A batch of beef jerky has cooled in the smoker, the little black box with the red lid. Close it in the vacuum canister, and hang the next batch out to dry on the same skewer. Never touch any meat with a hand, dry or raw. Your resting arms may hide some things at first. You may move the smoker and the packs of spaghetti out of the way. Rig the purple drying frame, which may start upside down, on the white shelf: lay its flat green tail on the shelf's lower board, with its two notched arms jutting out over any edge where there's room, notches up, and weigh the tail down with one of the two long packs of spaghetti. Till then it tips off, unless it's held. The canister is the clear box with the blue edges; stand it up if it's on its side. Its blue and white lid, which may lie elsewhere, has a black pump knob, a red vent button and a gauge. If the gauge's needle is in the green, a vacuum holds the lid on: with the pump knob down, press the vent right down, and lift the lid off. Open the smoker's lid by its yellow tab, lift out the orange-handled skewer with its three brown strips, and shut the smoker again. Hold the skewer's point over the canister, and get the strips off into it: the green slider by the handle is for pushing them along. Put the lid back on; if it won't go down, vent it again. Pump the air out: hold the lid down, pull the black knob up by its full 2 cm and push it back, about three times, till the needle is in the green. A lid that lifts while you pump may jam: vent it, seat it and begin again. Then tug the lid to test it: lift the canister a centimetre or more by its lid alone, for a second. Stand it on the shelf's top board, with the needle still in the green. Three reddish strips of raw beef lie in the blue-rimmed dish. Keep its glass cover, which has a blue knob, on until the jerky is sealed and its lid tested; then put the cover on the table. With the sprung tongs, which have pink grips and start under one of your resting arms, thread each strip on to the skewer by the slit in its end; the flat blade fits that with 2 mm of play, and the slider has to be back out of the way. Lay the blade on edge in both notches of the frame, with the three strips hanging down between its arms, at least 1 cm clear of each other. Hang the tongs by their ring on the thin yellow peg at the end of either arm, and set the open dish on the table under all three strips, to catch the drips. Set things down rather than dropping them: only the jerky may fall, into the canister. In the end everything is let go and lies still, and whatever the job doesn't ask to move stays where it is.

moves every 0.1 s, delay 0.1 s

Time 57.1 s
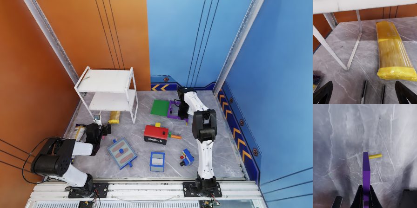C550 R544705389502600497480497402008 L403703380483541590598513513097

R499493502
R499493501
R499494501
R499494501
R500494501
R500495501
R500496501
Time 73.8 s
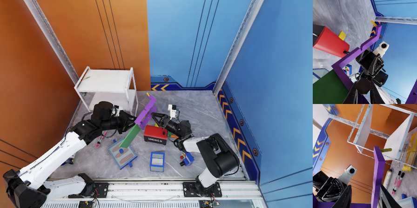C550 R493658365415479549499593537042 L475650351577548542538413530018

R516513496496504499500 L499498501
R516513496496504499500 L499498501
R517515497495504499500 L500498500
R516517499494504499500 L500498500
R513517500493504499500 L500498500
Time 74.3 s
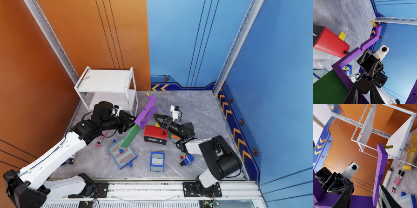C550 R496657362415478548498592540042 L474650351576548542538413530018

R511515501493504499500
R509515502493504499500
R509516503493504499500
R509517504493505498500
R509518504493505498500
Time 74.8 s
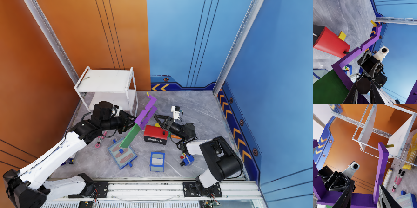C550 R497657362415478547498592540042 L474650351576549543538413530018

R508515504494504499500
R505511505495504499500
R503508505496503499500
R501506503497502499500
R500503501
